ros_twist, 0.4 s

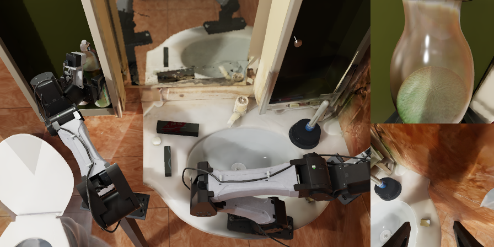R 97 -406 251, 49 -56 -67, -75 -67 0, 58. L 298 323 277, 94 -22 -25, -21 -98 5, 58. Camera -271 -38 1051, 49 8 -87, 15 -99 0

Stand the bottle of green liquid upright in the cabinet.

right_twist: {linear: {x: 0.000, y: 0.000, z: 0.000}, angular: {x: 0.00, y: 0.00, z: 0.00}}
right_gripper: {position: 0.058}
left_twist: {linear: {x: 0.019, y: -0.005, z: -0.047}, angular: {x: -0.01, y: 0.02, z: -0.04}}
left_gripper: {position: 0.048}
